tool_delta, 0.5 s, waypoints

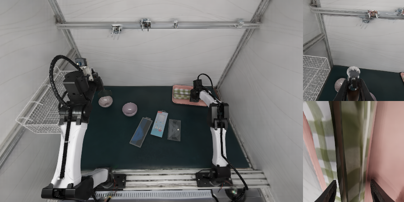R 356 855 743, 7 84 54, -11 54 -84, 53. L -270 402 486, -11 17 98, 99 -3 12, 18. Camera 886, 0 77 63, 100 0 0

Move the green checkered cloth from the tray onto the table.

R502494499502501501501 L500500501500500500482
